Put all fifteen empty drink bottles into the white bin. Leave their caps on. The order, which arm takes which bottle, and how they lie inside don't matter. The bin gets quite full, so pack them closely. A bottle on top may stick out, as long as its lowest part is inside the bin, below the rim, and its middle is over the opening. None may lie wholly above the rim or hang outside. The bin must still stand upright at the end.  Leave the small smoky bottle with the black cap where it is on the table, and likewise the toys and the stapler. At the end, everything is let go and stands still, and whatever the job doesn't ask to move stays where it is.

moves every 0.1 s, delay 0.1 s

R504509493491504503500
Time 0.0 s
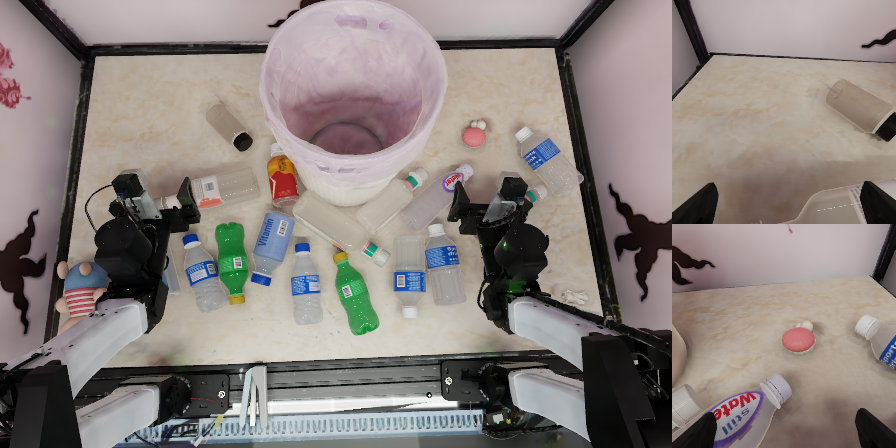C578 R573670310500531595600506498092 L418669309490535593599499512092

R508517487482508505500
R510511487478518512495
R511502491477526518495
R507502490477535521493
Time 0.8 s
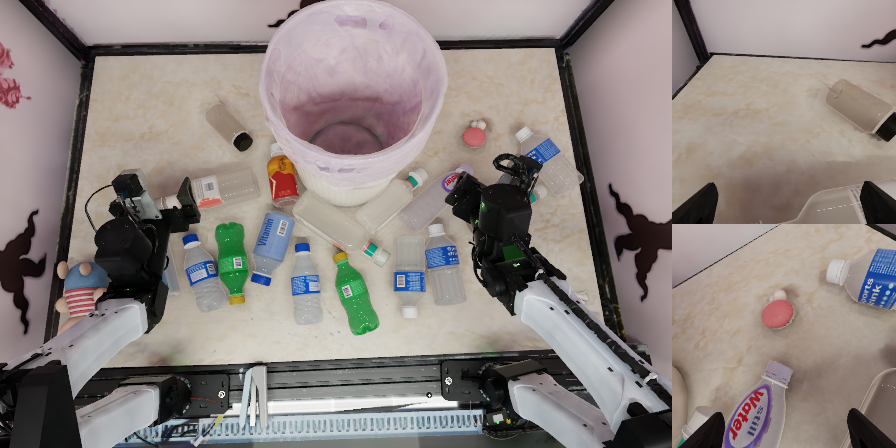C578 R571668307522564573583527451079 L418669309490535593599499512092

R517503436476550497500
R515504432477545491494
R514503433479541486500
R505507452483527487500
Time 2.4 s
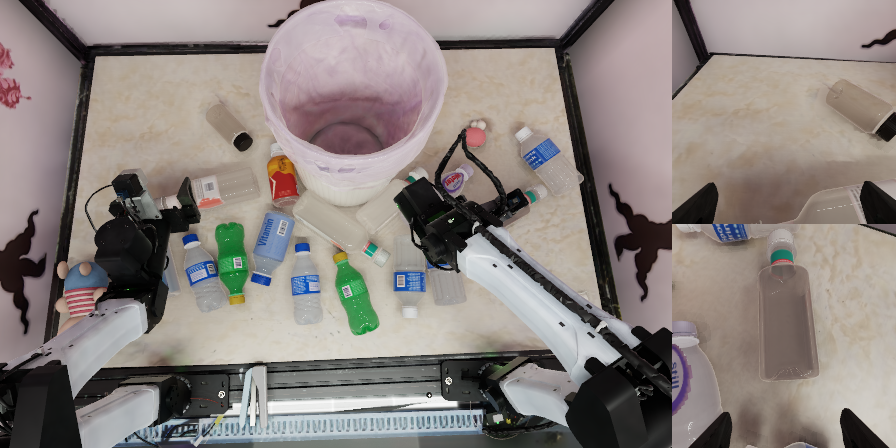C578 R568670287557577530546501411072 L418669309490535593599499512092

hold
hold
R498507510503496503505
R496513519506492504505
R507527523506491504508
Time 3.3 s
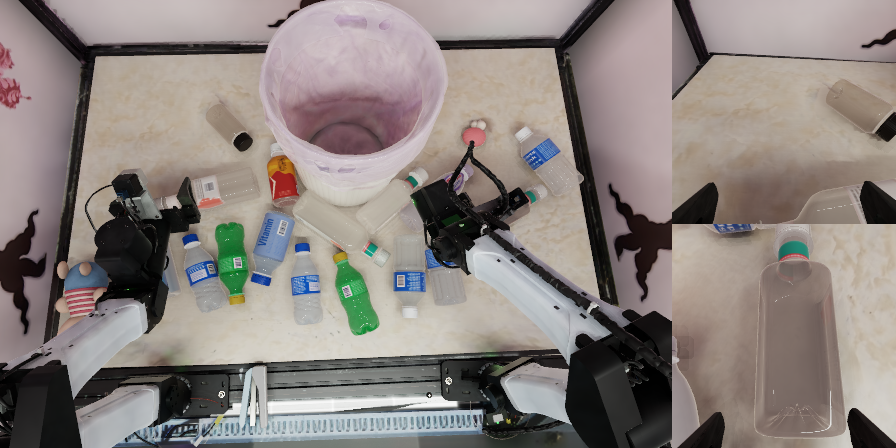C578 R575681292555576534550502414082 L418669309490535593599499512092

R514520499498501501500
R506512497
R502508497
R500506498499499502486
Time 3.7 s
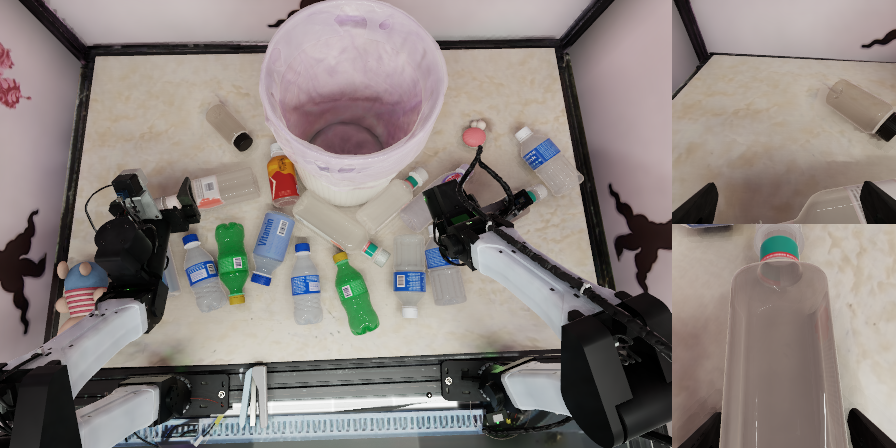C578 R579686292557576532549501413082 L418669309490535593599499512092

R500506498499499502486
R500506498499499502492
R500506498
R500505498
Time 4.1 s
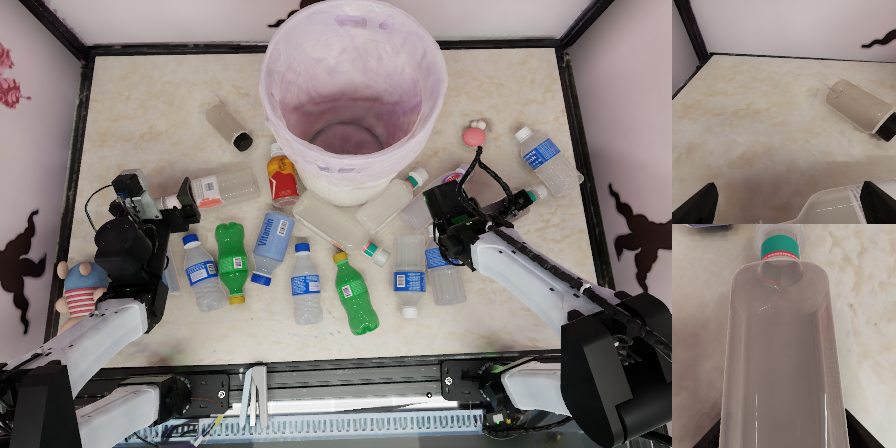C578 R579687292557576532549500413068 L418669309490535593599499512092

R500504499
R499502500500500502460
R499501500500500501460
R499500500500500500460
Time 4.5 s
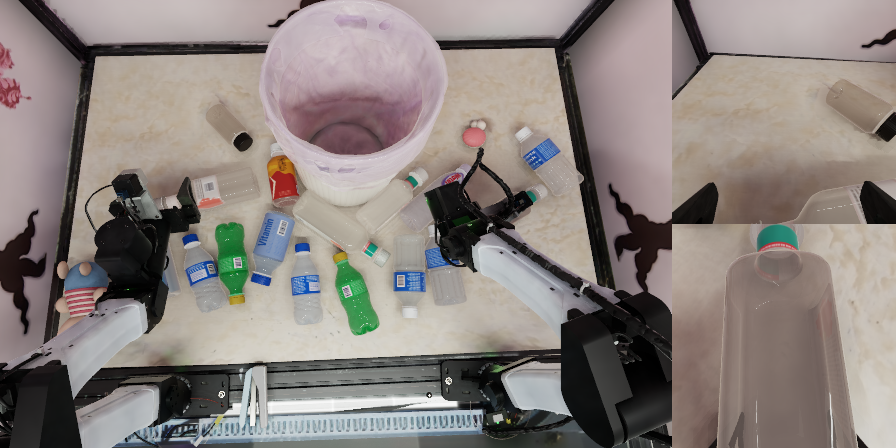C578 R579688292556577532549500413053 L418669309490535593599499512092

R499500500500500500460
R499500500500500500460
R500500496498500500490
R502499493497500499490
R503493487494501498490
R504486482491501497490
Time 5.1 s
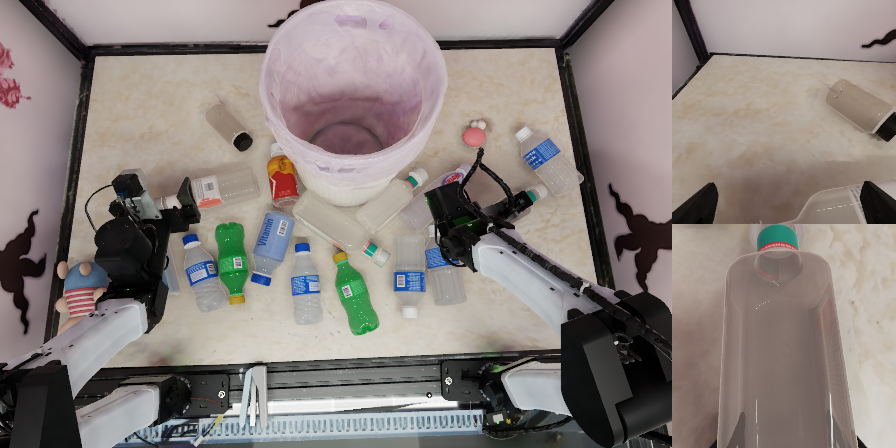C578 R580688291556577531549500413053 L418669309490535593599499512092

R505465480490501497490
R505444481491501497490
R502424488498501498490
R502417490501501499490
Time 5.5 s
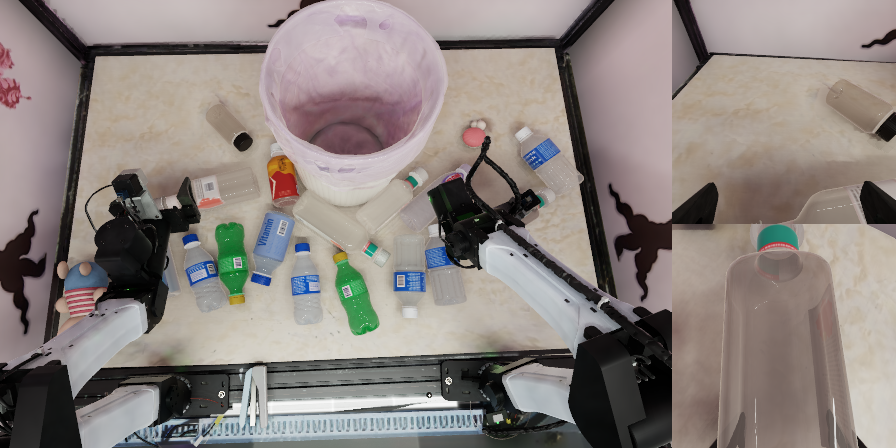C578 R580679288557578525549492413053 L418669309490535593599499512092

R500431495505501500490
R497447501507500501490
R498470500505500501490
R499482499503500500490
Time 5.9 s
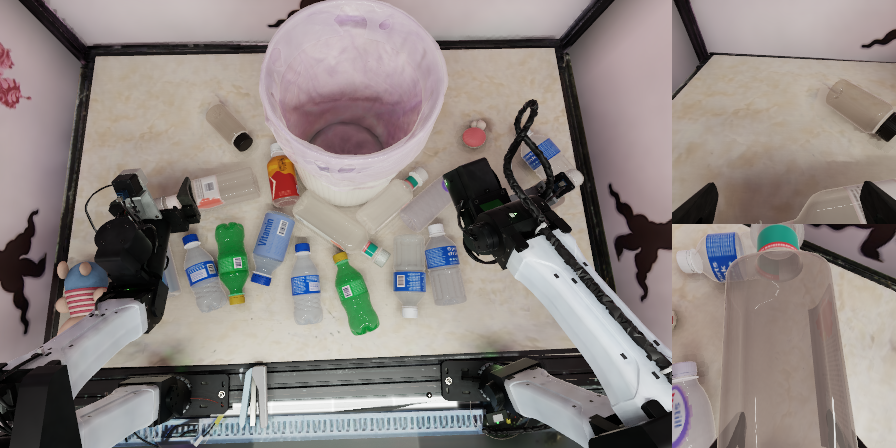C578 R579659289555578531550499413053 L418669309490535593599499512092

R500487499
R500488500503501500490
R499488501504501500490
R499487501504501500490
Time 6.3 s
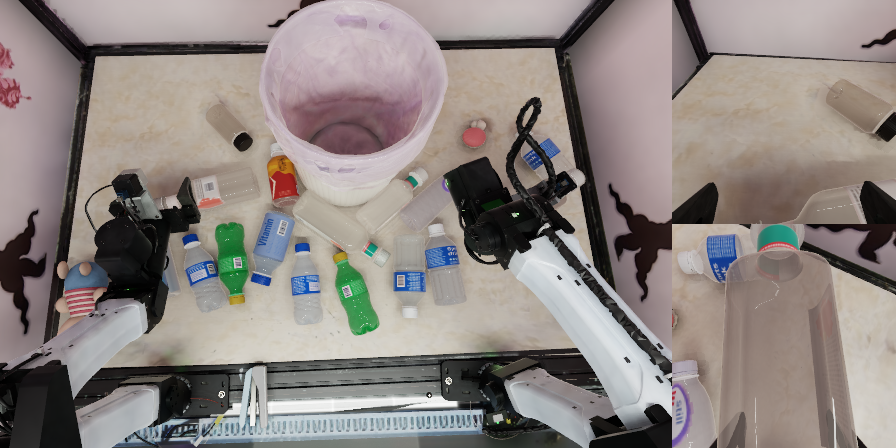C578 R579659289555578530550498413053 L418669309490535593599499512092

R499489501504501500490
R500491501503501500490
R501496500
R502498500
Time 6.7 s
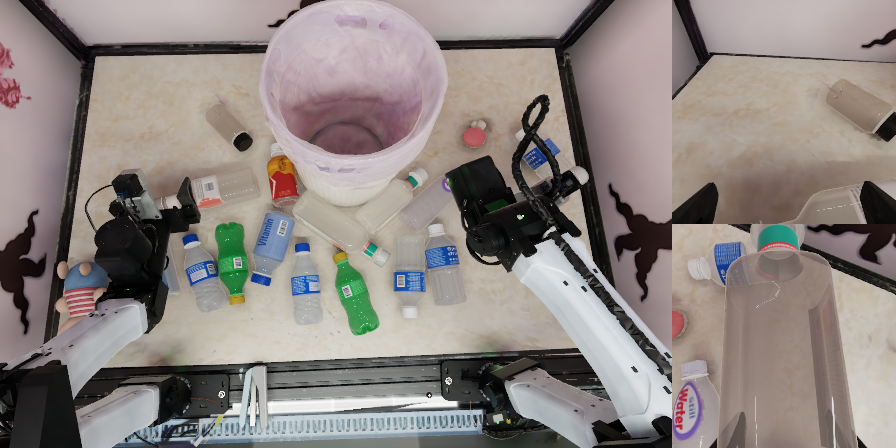C578 R579656289554578532549501413053 L418669309490535593599499512092

hold
hold
hold
hold
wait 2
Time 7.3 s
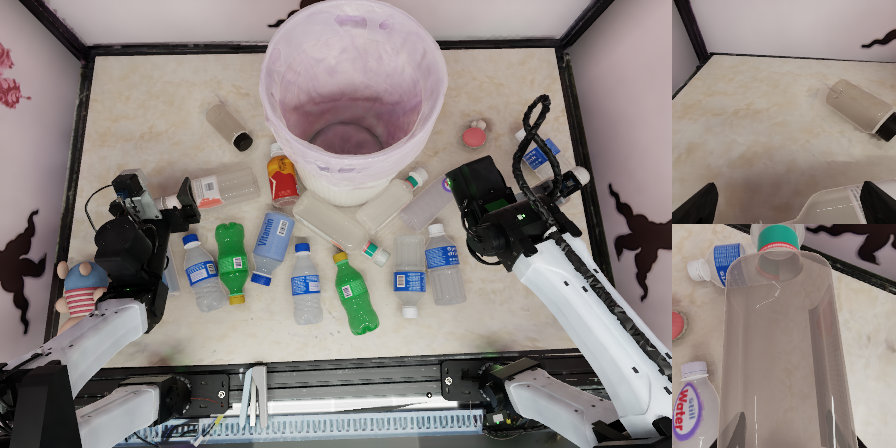C578 R579656289555577532549501413053 L418669309490535593599499512092

hold
hold
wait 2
R491495506503500506490 L501506494492499495500
R482489511505501512490 L501512488484497491500
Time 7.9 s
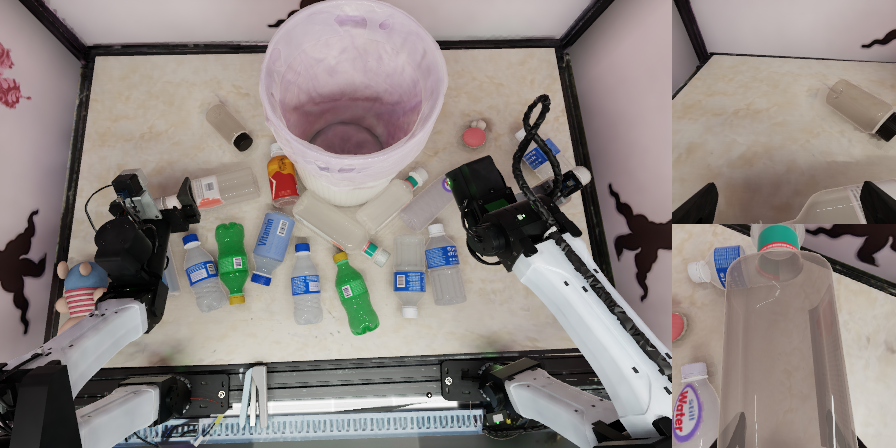C578 R579655289555577532549501413053 L418670308490537592599498512092

R468470523511501520490 L500506493480492481495
R457456531515500527490 L498498500479486472495
R450445533517498531490 L495501506476480465494
R448443531517497532490 L491510504473475462500
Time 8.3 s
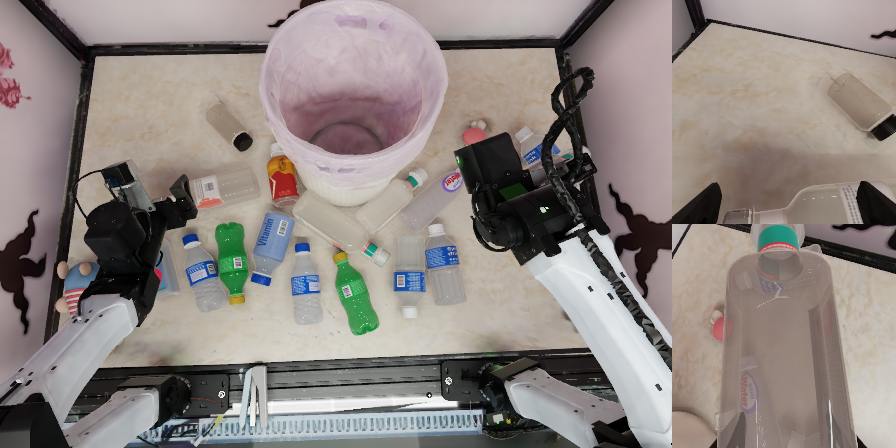C578 R572642297542579544546523414053 L418667309490550586597484520086

R446442526515494532490 L490516498471471461494
R443441524514491533490 L491522492469469462500
R437441522513487534490 L492520485469467464495
R431442521513484535490 L492515482469466466500
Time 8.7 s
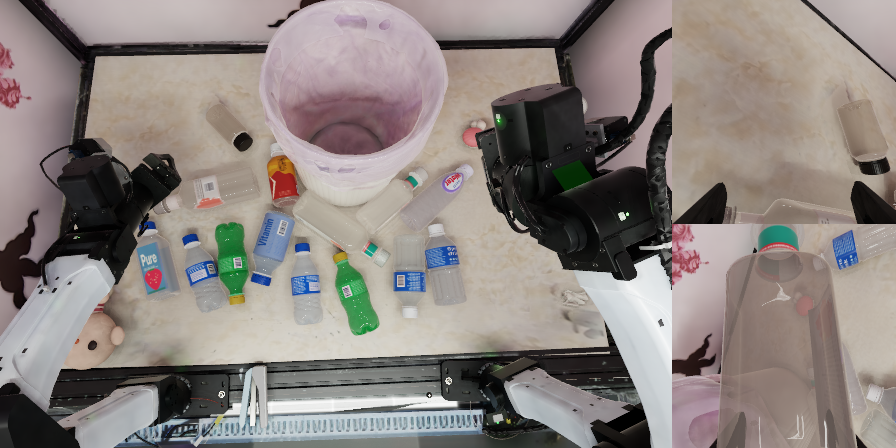C578 R558617306516575564537556426053 L414666314492570571577459549080

R424443520512480535490 L493512477469464468494
R419443521512477536490 L494511472469463470500
R412449523510475536490 L496513465467462473494
R407454523507473537490 L498513460465462475500
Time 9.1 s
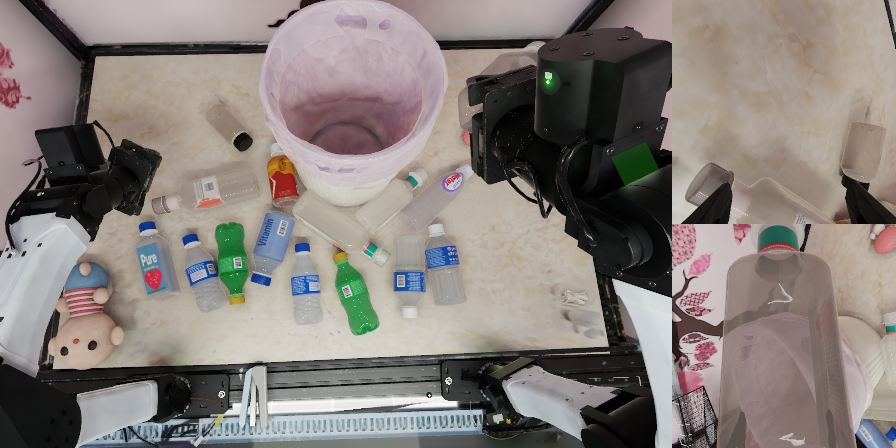C578 R540596311482564575525577441053 L412666313496586550542456579073

R404475524500472534490 L499511456464461478495
R405492523494472530490 L500509452463461480500
R426510522493478520490 L501505452464462483495
R446518520494484511490 L501502454465464485500
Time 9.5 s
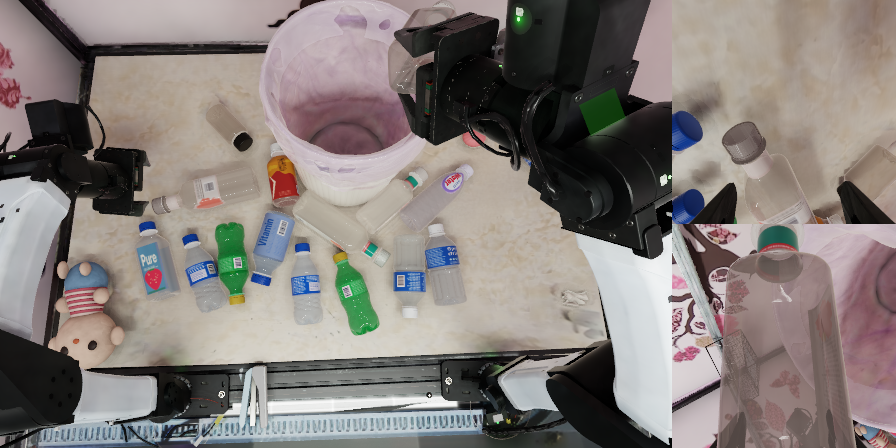C578 R513589318448554566513582444053 L411666305503598521497479598066

R467512512497490507490 L498501470475474490500
R478500507501493506490 L496501484484484494500
R483495503502494506490 L497501489490491497500
R484494503503494505490 L499502490492495498500
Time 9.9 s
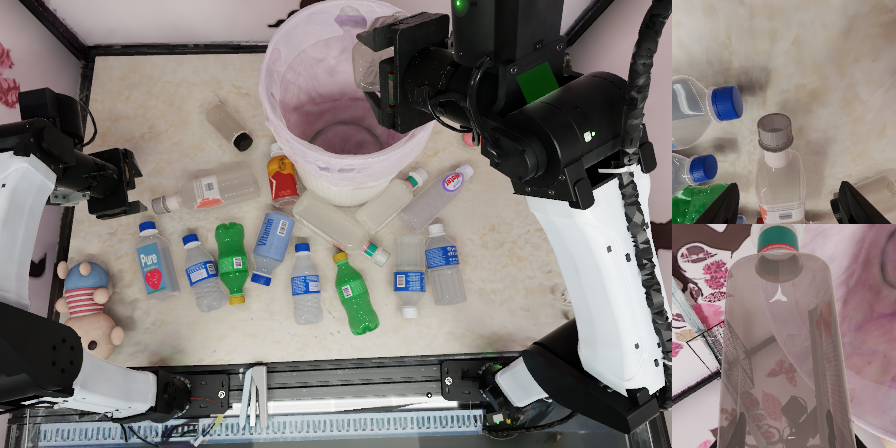C578 R509594321445556562514579440053 L409666303507599509477493597064

R485494503503494505490 L500503488493497498500
R485494503503494505490 L500503489493497498500
R487495503502494504490 L500503490494498499500
R490498504502496503490 L499503490494498499500
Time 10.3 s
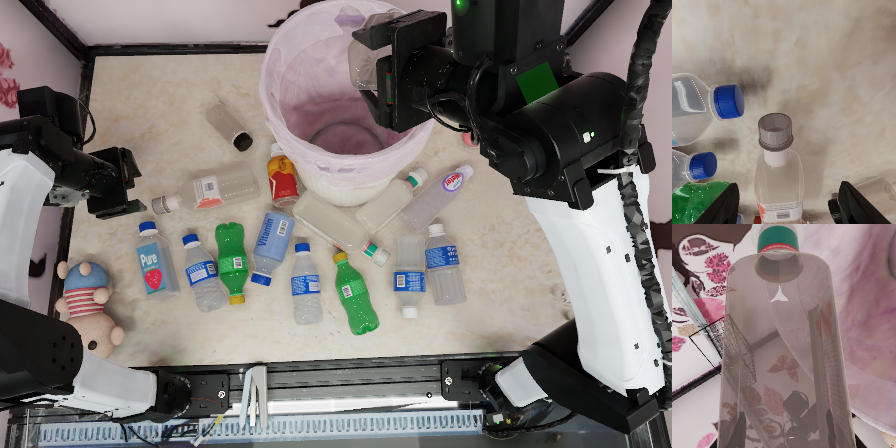C578 R507592321441553561513581442053 L409666302507599508476494597064

R494500504 L499502491495498499500
R497502502 L499501493496499499500
R499505501 L500500496
R500506501
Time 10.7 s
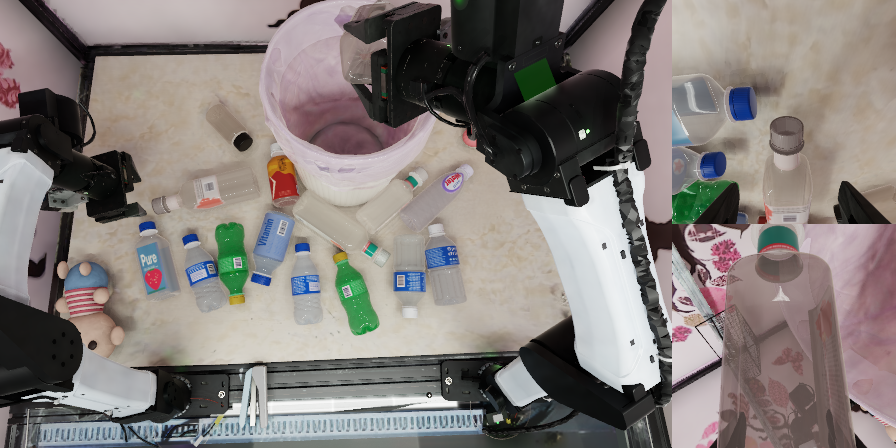C578 R505591321439550561512582444053 L409666300508600503474499597064

R501506501
R501504500
R501503500
R501502500
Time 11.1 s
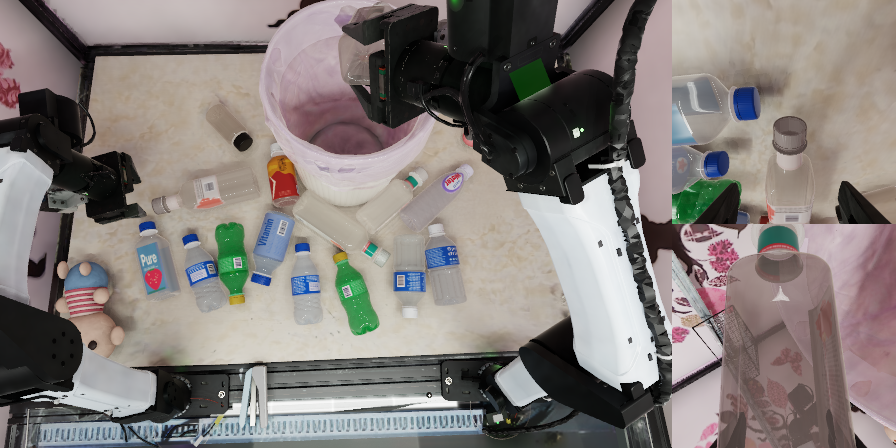C578 R505592322439552560513581443053 L409666300509600503474500597064

hold
hold
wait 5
R488505497494495504490
R476512495488491509490
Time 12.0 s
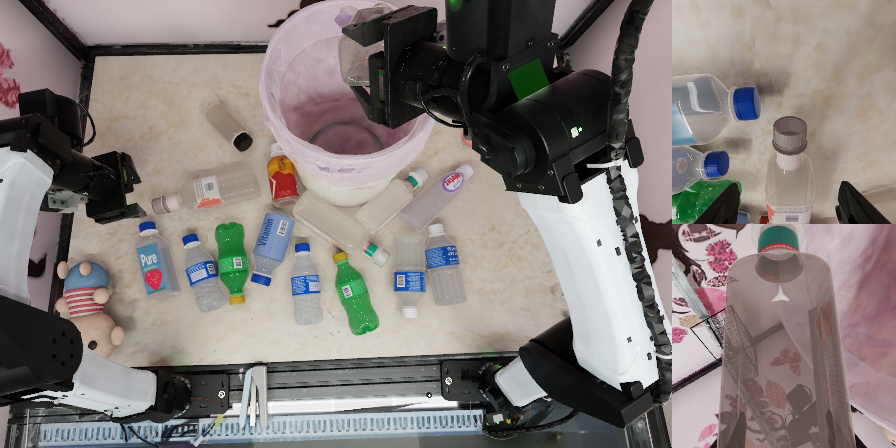C578 R505592322439552560513581443053 L409666300509600503474500597064

R464528498481488511490
R457543500476487512490
R462551503475489509490 L499504507503500501500
R470552503475492507490 L498507512505499501500
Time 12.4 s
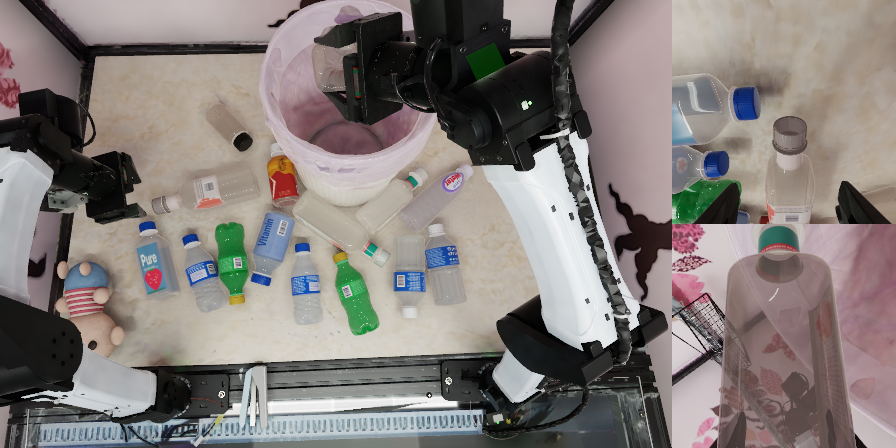C578 R495601323430555545514573433053 L409666300509600503474499597064

R482549503477496504490 L499517514506499501500
R489548502478498502490 L501526512504498501500
R496549499478500500490 L504535507
R501553498477501498490 L505539505
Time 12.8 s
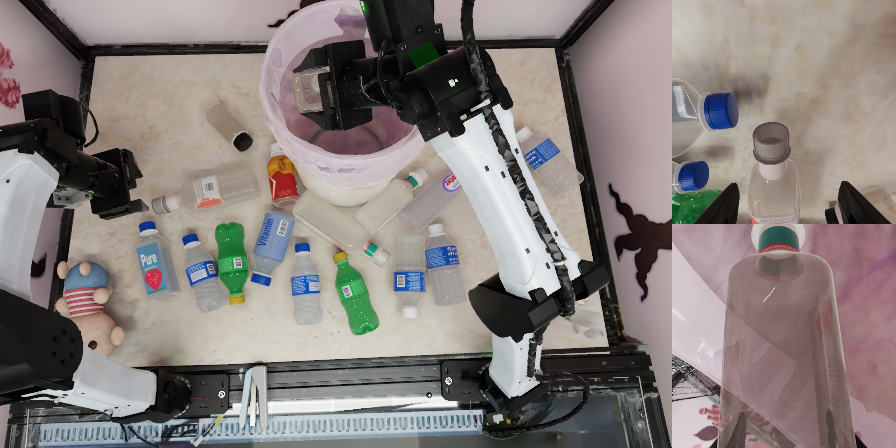C578 R487621326427563527517555418053 L409672303508599507473495596064

R504556494476501496490 L506537501500499500500
R506560491474502494490 L505533499500500500500
R509562488473502493490 L504526497499500500500
R510560486473503493490 L504521496498500500500
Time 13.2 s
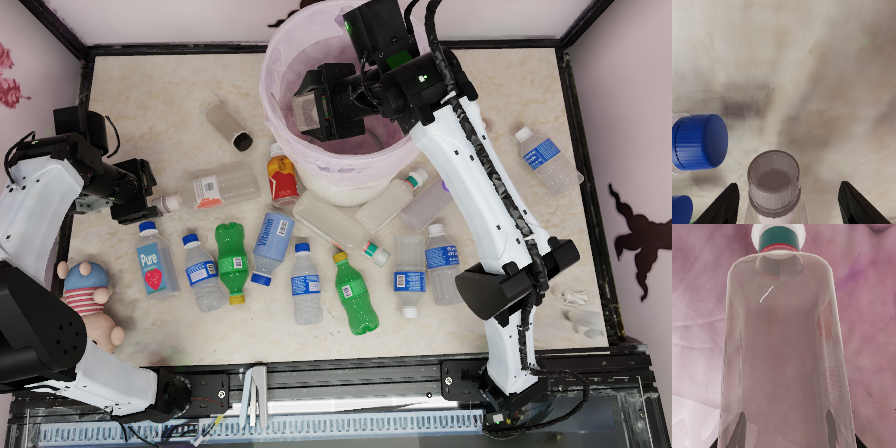C578 R487638325431571514520538410053 L410682303508600506473496596064

R510550486477503495490 L504515493497500500500
R510543487480503495490 L504512490496500499500
R508532491485503497490 L503509490496499499500
R506523495489502498490 L503507492497499500500
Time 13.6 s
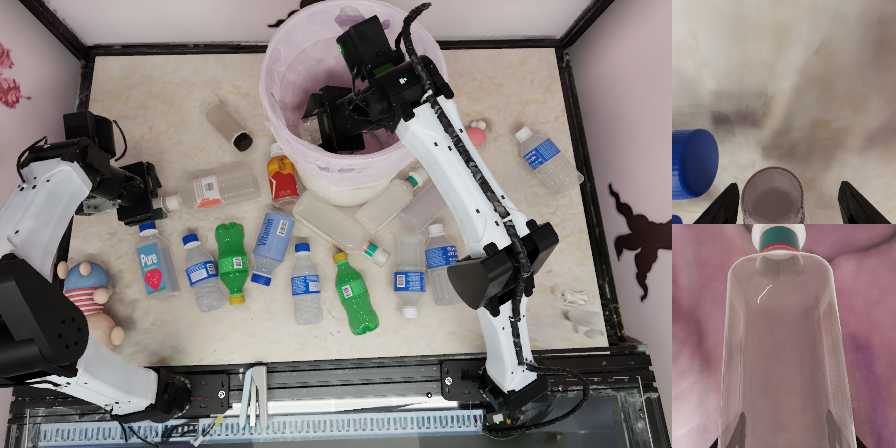C578 R489650323435576504521523405053 L410684303508600506474496596064

R506516496491502499490 L502507492497499500484
R506511496492502499490 L502506492497500500484
R505508496493502500490 L502506492497500500491
R505508496493502499490 L502506492
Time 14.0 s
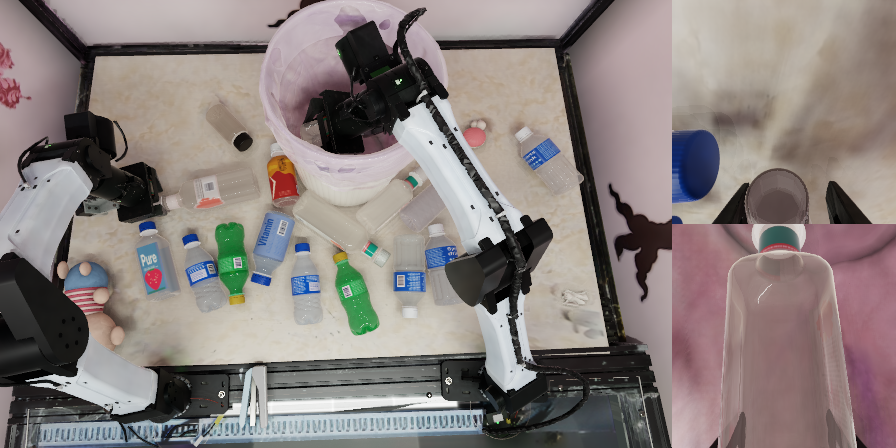C578 R489652323436577503521521405053 L411685303508600505474497596048

R505508496493502499490 L502505493
R505508496493502499490 L501503496
R505508495493502499514 L500501499500500500460
R505508495494502499512 L500500499500500500460
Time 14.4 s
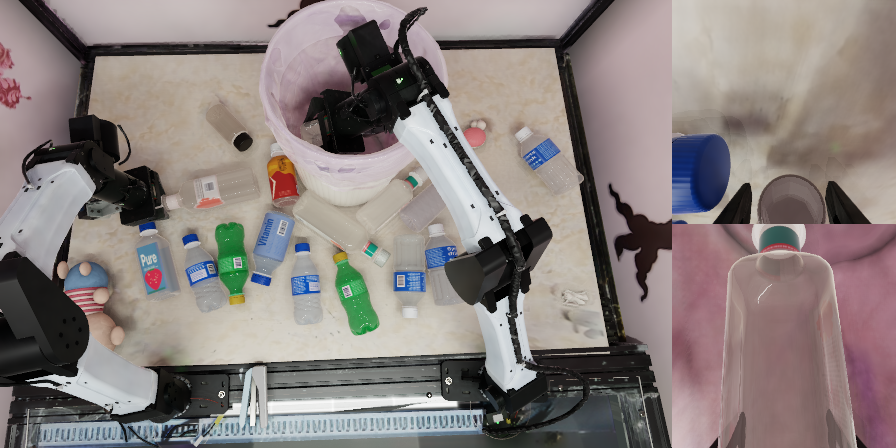C578 R489652323435576502521521404053 L411686301509600503474499597041

R503508495495502499511 L499500500500500500467
R501505497 L500500500500500500467
L500500500500500500467
R499494502
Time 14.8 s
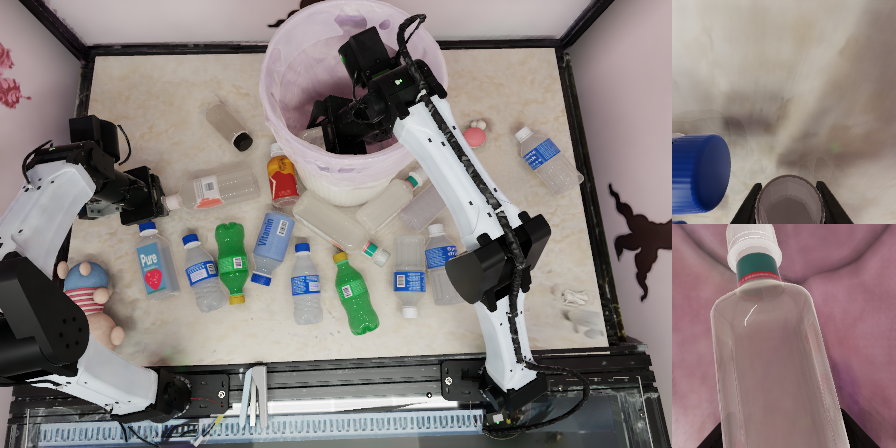C578 R490655321437578498519513403064 L411686301509600503474499597034

R498492502 L500499496498500500490
R497491502502499503500 L501498493497500500490
R494484502503498506500 L502491487494500499490
R492477502505498508500 L503483481492500499490
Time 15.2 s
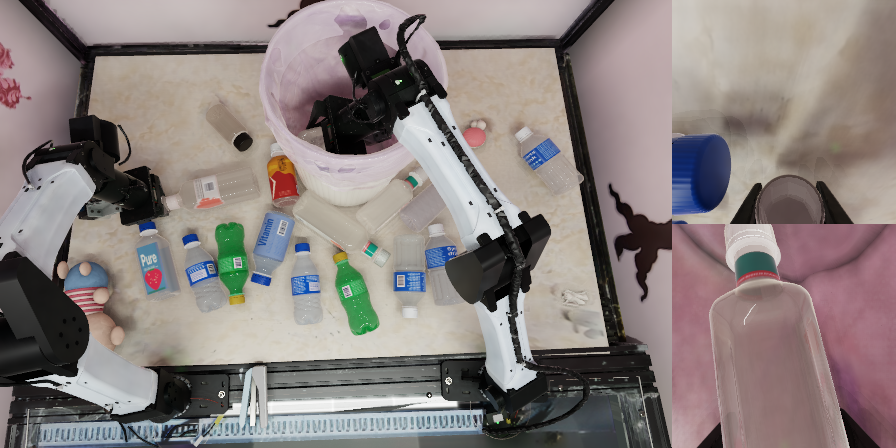C578 R490654321436577498519513403064 L411686300509600502474500596034

R493463502510496511500 L503462479491500499490
R494449503514495513500 L503442481492500499490
R497439506523493512500 L501423489498500500490
R499431511531492510500 L501413491
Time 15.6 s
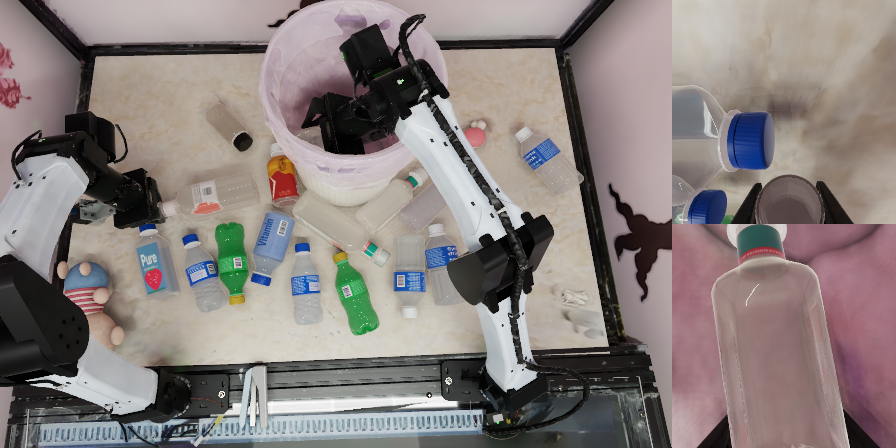C578 R488649322430571499520519404064 L412676297510599494474509596034

R500430512536490508500 L499425497506500501490
R500434513538490505500 L498441503509500502490
R501438511539490502500 L499465499506500501490
R502438510540490501500 L500478499504500501490
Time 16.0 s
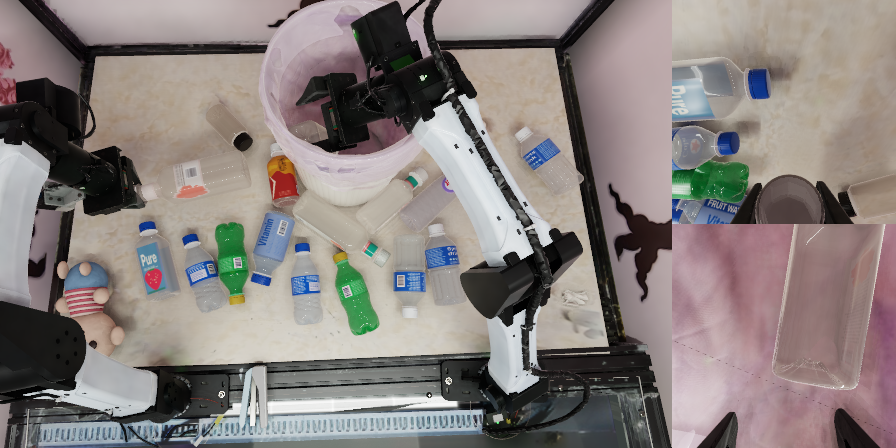C578 R488636323425566509526542413064 L412660299509600500474502596034

R503435507542489499500 L500483499503500501490
R506433504545488497500 L499484499504500501490
R510435500547486492500 L498484500504500501490
R512439496548485488500 L498484501504500501490
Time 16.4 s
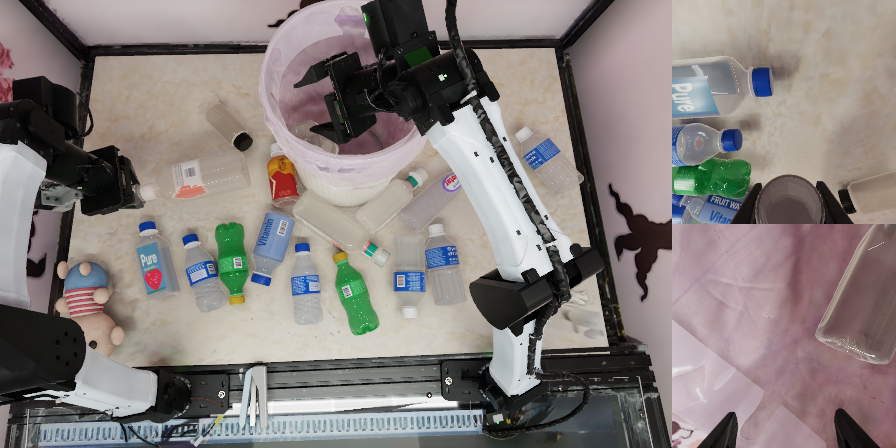C578 R490625325425562521535565432064 L412659298509600499474503596034

R516446491549484483500 L499484501504500501490
R520453487548483479500 L499488501504500501490
R525459485547483475500 L500494499
R528464486546483472500
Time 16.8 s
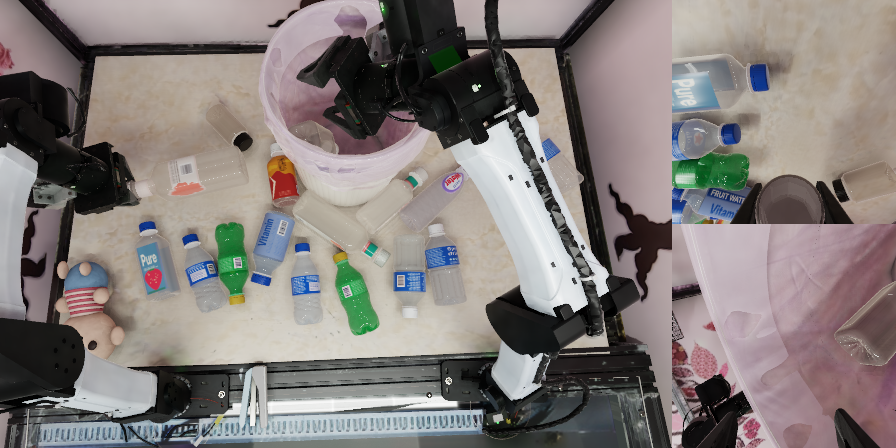C578 R495612322429562534556579473064 L412654298508600504474498596034

R531470487544483468500 L499503500
R533474487542482466500 L500504500
R536476486540482464500 L500504500
R538479485538482463500 L500504500
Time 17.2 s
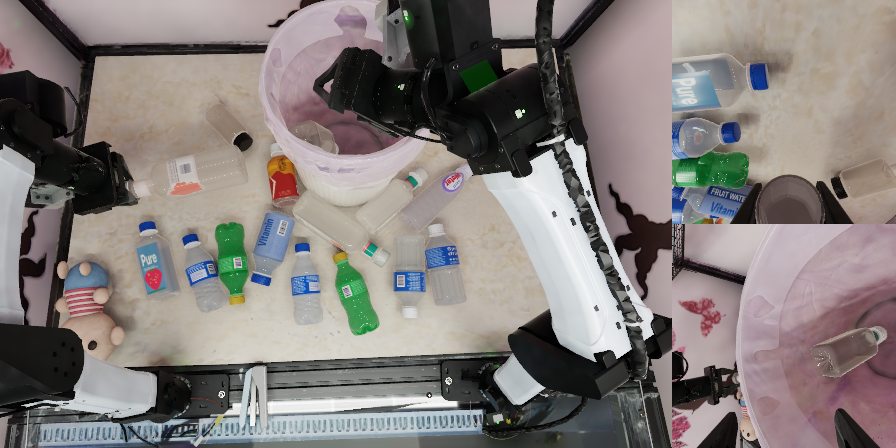C578 R503608317440566546577562511064 L412654298508600504474498596034

R540482484535481461500 L500503500
R540484484533481460500 L500503500
R539490484528481461500 L500504500
R538496483523482461500 L500503500
